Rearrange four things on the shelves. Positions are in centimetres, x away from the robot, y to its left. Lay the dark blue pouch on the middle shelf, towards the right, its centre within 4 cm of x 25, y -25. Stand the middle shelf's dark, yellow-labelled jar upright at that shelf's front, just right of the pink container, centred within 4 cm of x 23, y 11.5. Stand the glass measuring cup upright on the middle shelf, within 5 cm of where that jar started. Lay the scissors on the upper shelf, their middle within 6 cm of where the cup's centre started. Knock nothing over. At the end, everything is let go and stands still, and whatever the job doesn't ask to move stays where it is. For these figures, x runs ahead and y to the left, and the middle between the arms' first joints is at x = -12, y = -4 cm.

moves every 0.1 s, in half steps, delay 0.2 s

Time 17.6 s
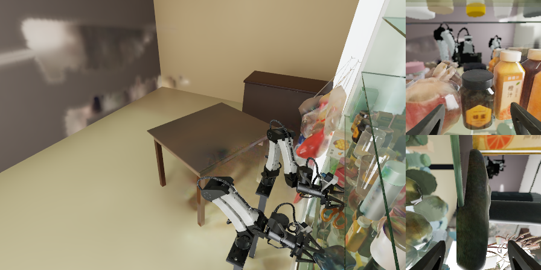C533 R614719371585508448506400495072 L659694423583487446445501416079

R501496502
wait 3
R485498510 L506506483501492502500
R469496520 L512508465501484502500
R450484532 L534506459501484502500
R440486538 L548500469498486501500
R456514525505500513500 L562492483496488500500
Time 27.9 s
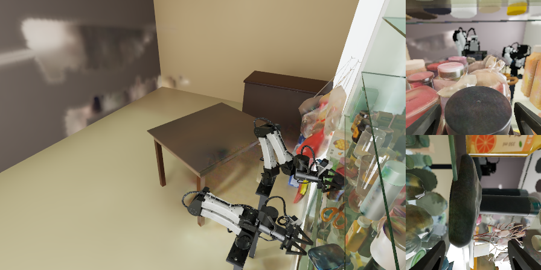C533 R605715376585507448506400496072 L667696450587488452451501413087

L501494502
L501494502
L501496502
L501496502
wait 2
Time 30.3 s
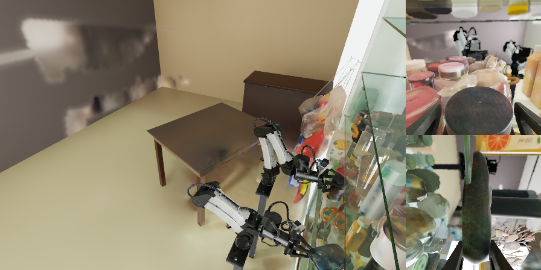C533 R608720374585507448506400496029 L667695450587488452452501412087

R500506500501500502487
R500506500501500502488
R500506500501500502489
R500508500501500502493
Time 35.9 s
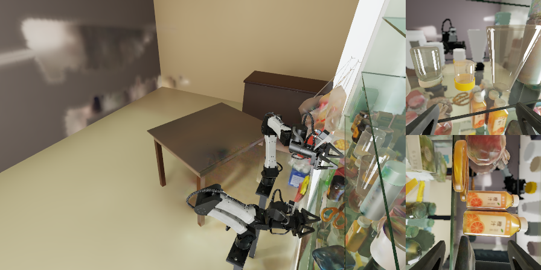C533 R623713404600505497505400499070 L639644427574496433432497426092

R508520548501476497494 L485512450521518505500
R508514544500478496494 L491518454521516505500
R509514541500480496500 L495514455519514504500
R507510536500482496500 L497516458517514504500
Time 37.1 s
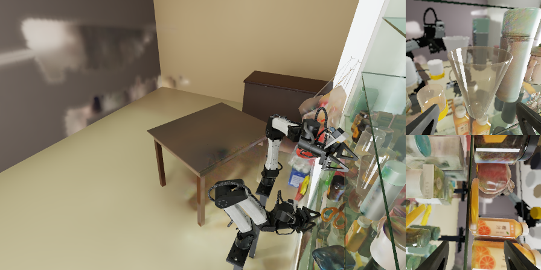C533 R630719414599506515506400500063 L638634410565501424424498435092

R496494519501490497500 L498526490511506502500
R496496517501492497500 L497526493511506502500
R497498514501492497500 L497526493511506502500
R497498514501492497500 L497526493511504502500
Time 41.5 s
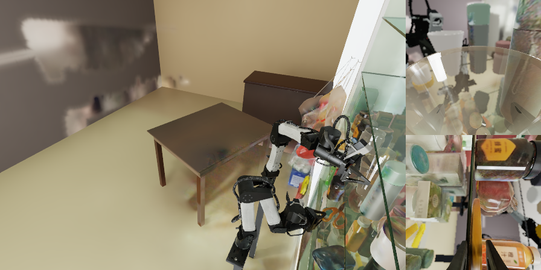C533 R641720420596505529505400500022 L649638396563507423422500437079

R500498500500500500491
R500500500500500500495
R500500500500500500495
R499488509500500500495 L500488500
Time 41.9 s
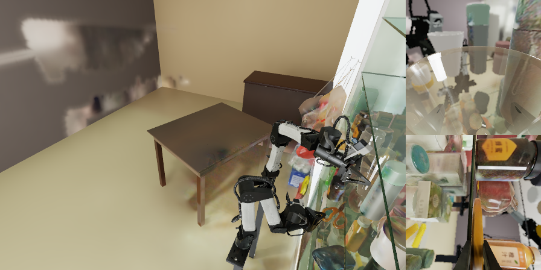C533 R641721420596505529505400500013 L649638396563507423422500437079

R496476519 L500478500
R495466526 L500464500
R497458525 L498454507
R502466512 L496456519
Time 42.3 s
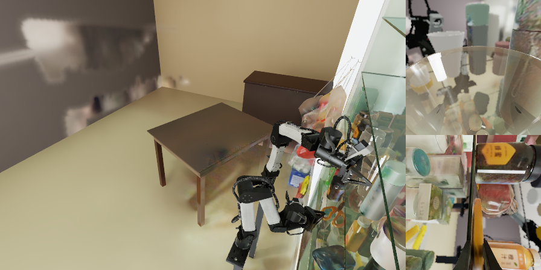C533 R640720422595505530506400500013 L649637394563507423422501437079

R504474505 L494462524
R504482500 L494470524
R503482501 L495474521
R503476501 L495470521
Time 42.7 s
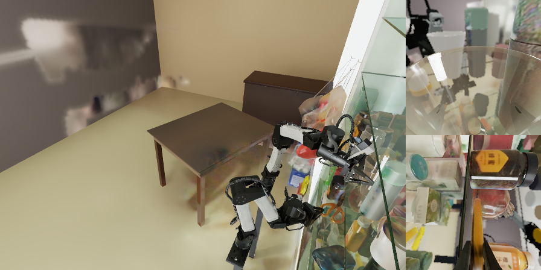C533 R640718424595507529507400501013 L649635393563508423422501437079

R503474501 L495468521
R503476501 L496470519
R503482501 L497480514
R503492501 L498490511
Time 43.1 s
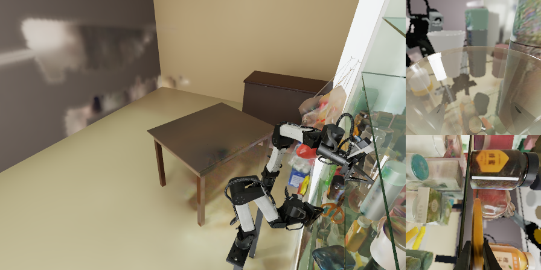C533 R640717425595507529507400501013 L649634394563508423422501437079

L497492510
L497492510
L499490509
L499488509
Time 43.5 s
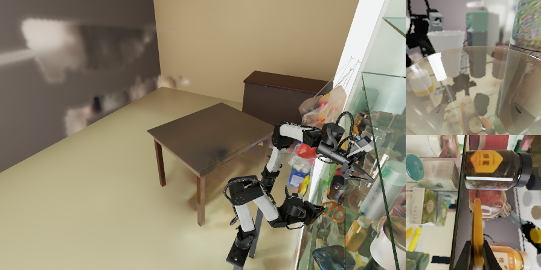C533 R640715425596505529505400500013 L649633395563508423422501437079

L498488507
L498490507
L498490507
L498490507
L498490507
L500492504
L499496503
hold
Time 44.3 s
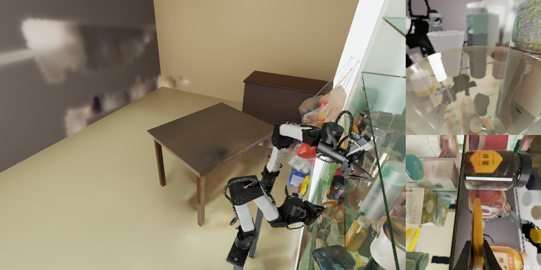C533 R640715425596505529505400500013 L649632395563508423422501437079

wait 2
R484514480500504500490 L485498523
R468528461500508500490 L473498547500498500490
R448524449500512500490 L467500575500494500490
R433516449500512500490 L464500585500492500490
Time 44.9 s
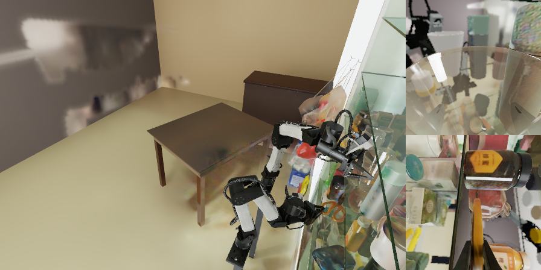C533 R640716424596505528505400500013 L648632397563507422422501437079

R429496461501508497490 L470508584501490502490
R448508477 L488520552505490502490
R446522489501500513490 L492540546510488503490
R438530494502500521490 L494556545512488504490
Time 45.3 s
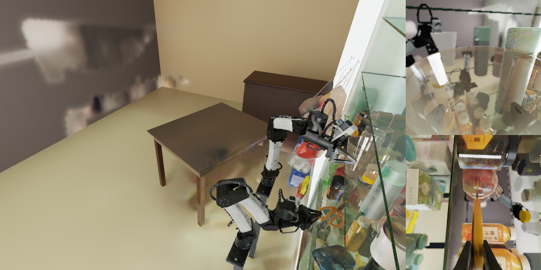C533 R631711415598498519497400500013 L642626413563502423423499437079

R424522493502502521490 L487566556515488505490
R442534494502500523490 L491550544512488504490
R453550501504500533490 L495544549508488503490
R455546505505500536490 L497554548508486503490
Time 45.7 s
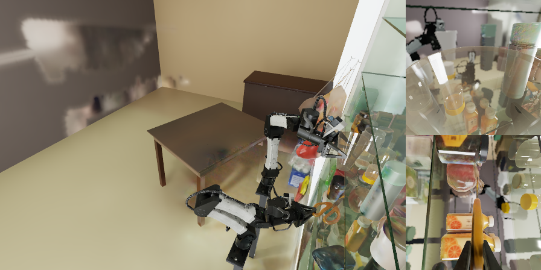C533 R621701413598489516489401501013 L639629423566503425425499434079

R441512508504502528490 L496570551511486502490
R450494504503502518490 L497560536510488503490
R455492505503504520490 L500558532509488501490
R460504501504506526490 L501562532507488502490
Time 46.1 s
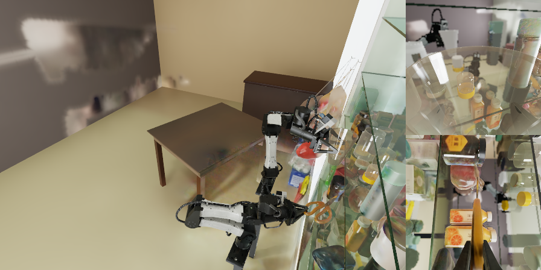C533 R612699414599494516494400501013 L637632434569503428428499431079

R451488502502506523490 L500574534510488503490
R460486496502506516490 L502558523507490502490
R465482492502508516490 L503556518505488502490
R468480489502510516490 L502564516505488502490
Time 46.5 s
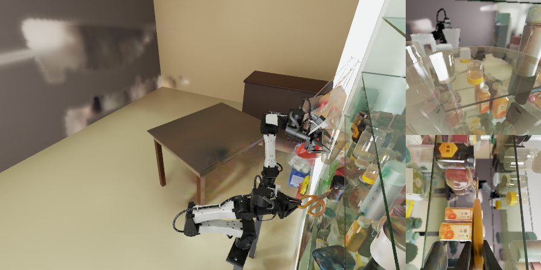C533 R604691415599497515497400500013 L636638443571505430430500429079

R462464491501510515490 L502578516505488502490
R472472489502508512490 L504564509504488500490
R485474482501512515490 L506562504503488501490
R494476474501516519490 L506564500501488502490
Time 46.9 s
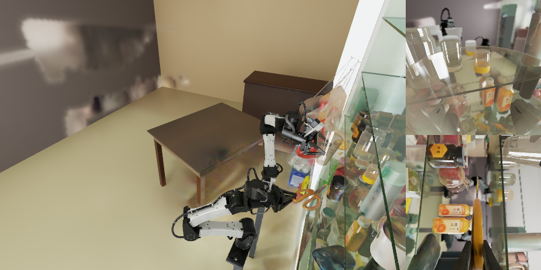C533 R596681416599497514497400500013 L635646449574506433432501426079

R493462475500516517490 L506580498503486501490
R493470481501512513490 L504566494503488501490
R498468479500514511490 L508568486503488501490
R506466476501516513490 L512572482500486500490
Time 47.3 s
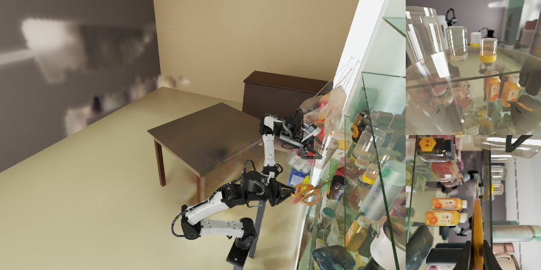C533 R592670413600498508498400500013 L636654452576506436435501424079

R511450474501518515490 L514590480501486502490
R513464478501514513490 L512574480503488501490
R521470477500518511490 L518568469500488500490
R531478475501520513490 L524568461496486501490
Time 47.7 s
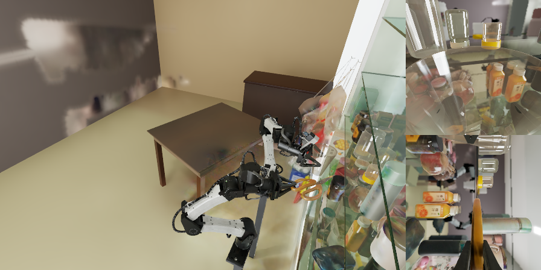C533 R590659410600498502498400499013 L636664451578507438438502421079

R538466470501526513490 L531586452498484501490
R536476476500522511490 L525574458503488501490
R541484467499530509490 L529574448503490501490
R546490457498540507490 L533568442500490500490
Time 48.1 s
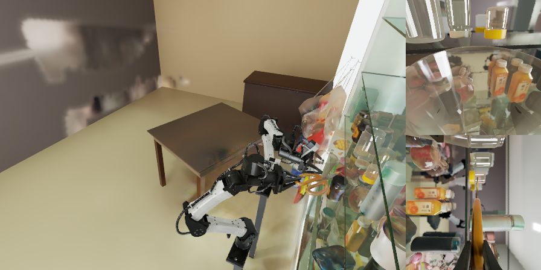C533 R593651409600500499500400499013 L639673447581505442442500419079

R553482465500536506490 L539572434498490501490
R547484478501526504490 L527566442
R552484484502524499490 L531562441501498502490
R557484487502524495490 L536556439498498501490
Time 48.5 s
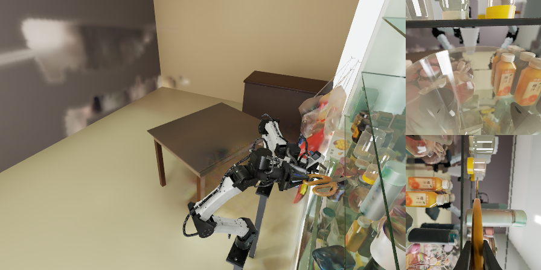C533 R599648405599504485505400500013 L644681440585506448447501415079

R567480489502524495490 L547562428500496500490
R557482493502518495490 L534558438
R562488500502516495490 L538546438
R565492501503516492490 L546530437
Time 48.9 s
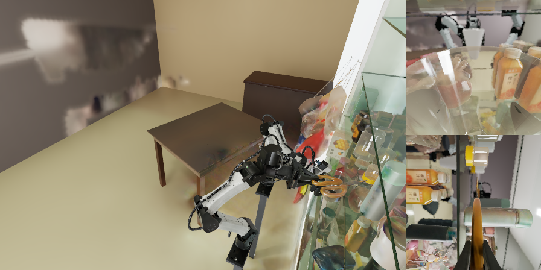C533 R606648403597506475506400500013 L649687433587506451451500413079

R574494504503518490490 L560528428497500499490
R583508511502516493490 L561528425
R579516515502512495490 L555524432
R568522515502510495490 L549520443
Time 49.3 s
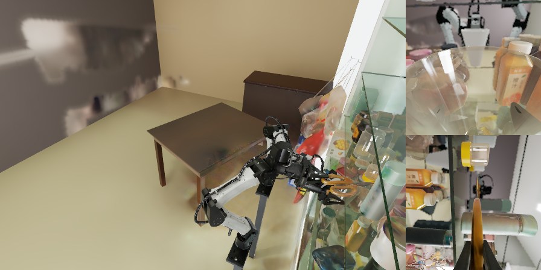C533 R617647404594505467506400500013 L658694424588507453453501412079

R547522510503506497490 L533516457
R537526507501504497490 L524522463
R530524506503504497490 L520528469
R533532507 L523532470
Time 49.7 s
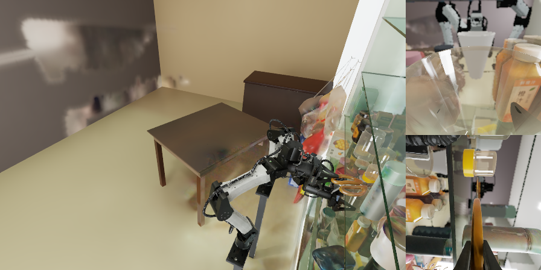C533 R626649406593506464506400500013 L665695418588506453453500412079

R535538508 L523534472
R528536506 L516528475
R521532505 L514528480
R516532502 L513530484
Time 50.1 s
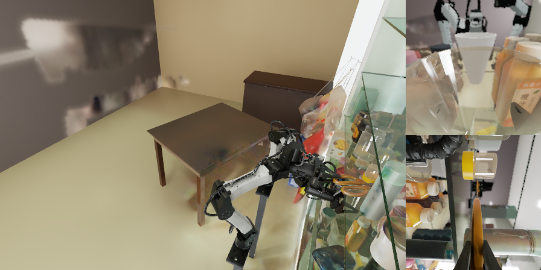C533 R629651407593504463504400499013 L668697416588506453452499412079

R514532503 L513534484
R513534501 L511540485
R511534500 L507546484507502502490
R509530501 L506546487507502502490
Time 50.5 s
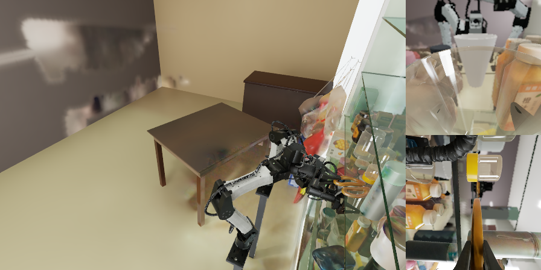C533 R630653407593504463504400499013 L669696416588505452452498412079

R506526500 L506544487507502502490
R506518498500502500540 L506542489507502502514
R504516499499502498540 L505544490509502501514
R504518499500502500530 L505544490509502501510
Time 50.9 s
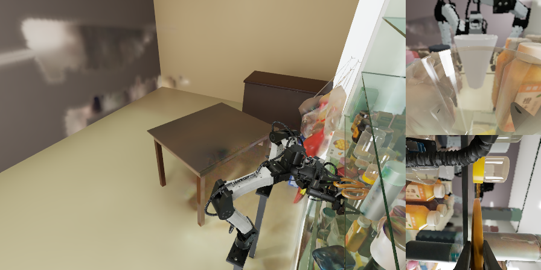C533 R631655408593505463505400499019 L669697415588504452452498412080

R506524500 L505550492511500502500
R507524502 L505554492515500505500
R507518502 L503548497515500505500
R504512500 L500534500512500504500
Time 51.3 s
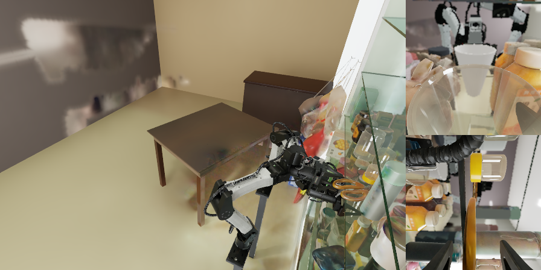C533 R631655407593503462503400498054 L669697414588502452452496412092

R504506500 L499524503510502503500
R504506500 L499522503508502503500
R503504501 L499518503507502502500
R503504501 L500512500
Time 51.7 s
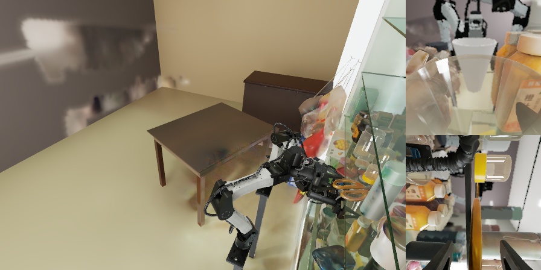C533 R631656407593504462504400499054 L670700414588504452452498412092

R503504501 L500510500
R503504501 L501508502
L501508502
L501506502
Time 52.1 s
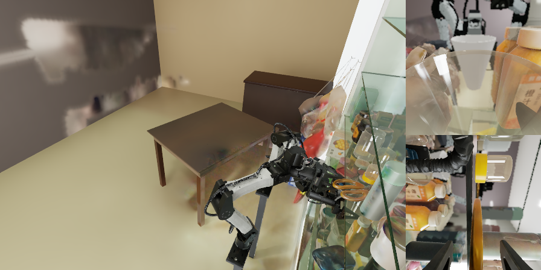C533 R631657407593504462504400499054 L669701414587505451451500413092

L501504502
hold
hold
hold
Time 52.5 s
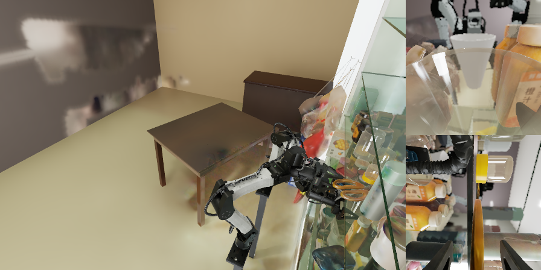C533 R631657407592504462504400499054 L669702414587506451451501413092

R479504506 L482506514
R458506514500496500500 L463512525
R435504510500488500500 L439506536
R421496496500482500500 L425482544493498498500
R422494487500480500500 L425476546493496498500
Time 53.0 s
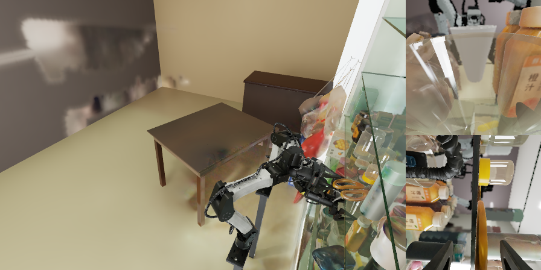C533 R630658409593505463505400499054 L668705415587508451451503413092

R452504497497482503500 L453466535489492498500
R472516504495480508500 L465456533486490497500
R482520503494480511500 L467456532487490499500
R484522504494480511500 L461460532487492499500
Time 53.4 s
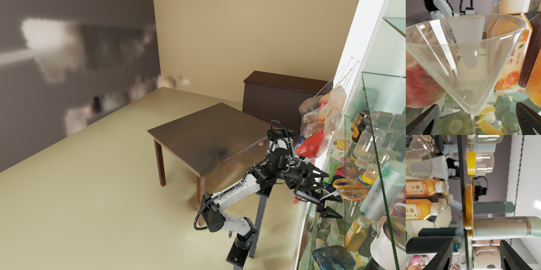C533 R617653407595499470498400496054 L657708420585510449448506415092

R482518505495480508500 L465458531485494499500
R482512509496480506500 L473462530485492499500
R484508508496480506500 L478466526485492499500
R485508510496482506500 L479466523487494499500
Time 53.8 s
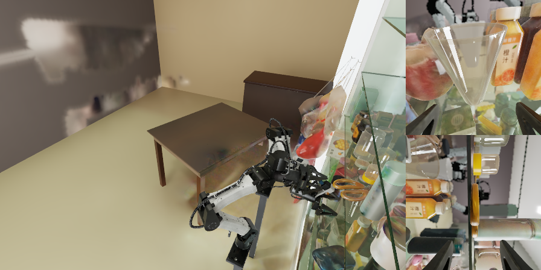C533 R615656406597502475502400497054 L652706423586509450449506414092

R487508509496482506500 L479468523485494501500
R485508512496484506500 L479464523485494499500
R484504508495486504500 L480464521485494499500
R487502509494486502500 L486468518485494501500
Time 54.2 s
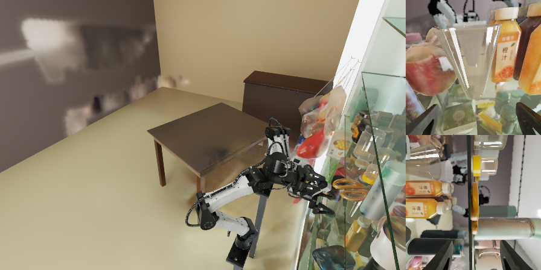C533 R613656405598503480502400497054 L649706424586509450450507414092

R488500509496490501500 L491468516485494501500
R490500508494492502500 L493468516485494501500
R491502510494492502500 L492468514485496499500
R491502510494492502500 L492468512485496499500
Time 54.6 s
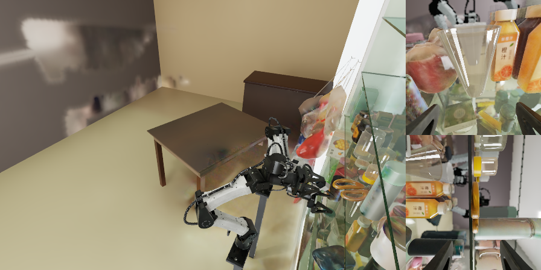C533 R612656405598503482502400497054 L648706425587509451450507414092

R492500507496494501500 L492466512485496499500
R495500504 L495468508485496499500
L498478507489498500500
L501488502494498500500
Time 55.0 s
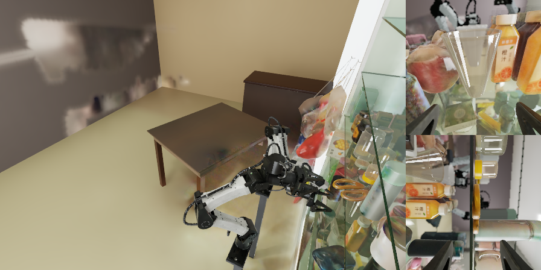C533 R612656406599503485503400498054 L647704426587508451451504413092

R499494498 L499492498
R499494498 L499494498
R499494498 L499494496
R499494498 L499494496
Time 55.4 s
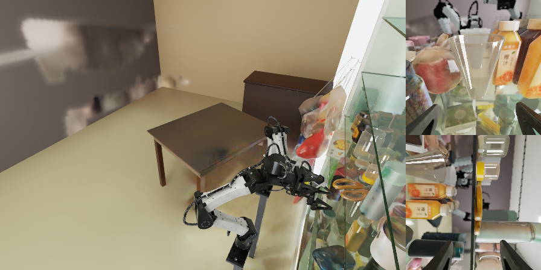C533 R612657406599504486504400499054 L647702427588507452452502412092

R499494496 L499494496
R499494496 L501494497
R497494499 L501494497
R498494501 L501494497
R497494499 L501494497
R499494496 L501496497
R499494498 L501496497
R500496500
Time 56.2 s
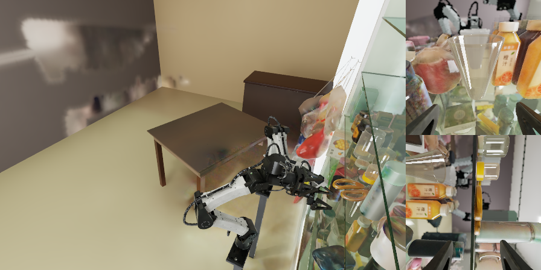C533 R612657406599504486504400499054 L647702427588507452452502412092

hold
hold
hold
hold
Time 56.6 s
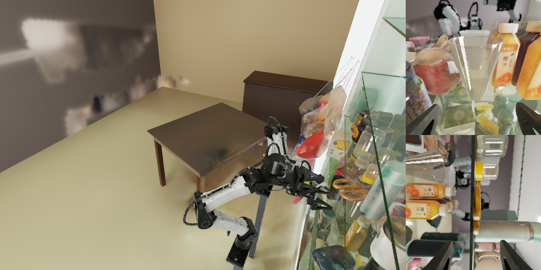C533 R611656406599504486504400499054 L647702427588506452452501412092

hold
hold
hold
hold
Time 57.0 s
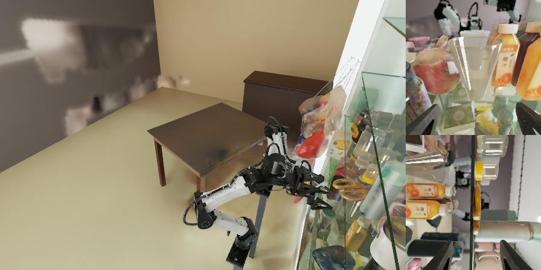C533 R611656406599504486504400499054 L647702427588506452452501412092

hold
hold
hold
hold
